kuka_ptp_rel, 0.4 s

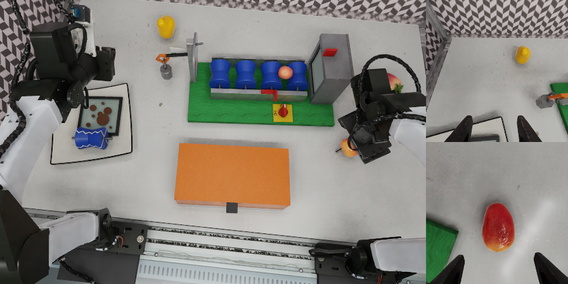R joints 11 90 58 -53 15 71, 285 -294 81, 14 -24 -96, -88 -48 -1, 76. L joints 8 76 50 -11 6 5, 396 341 197, 81 0 -58, 0 -100 0, 46. Camera -11 50 799, 33 2 -94, 10 -99 1

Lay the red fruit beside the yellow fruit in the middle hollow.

R: PTP_REL {A1 -2.09, A2 3.21, A3 -5.19, A4 9.65, A5 -0.40, A6 -3.20}
R: GRIP(76.5)
L: GRIP(45.7)
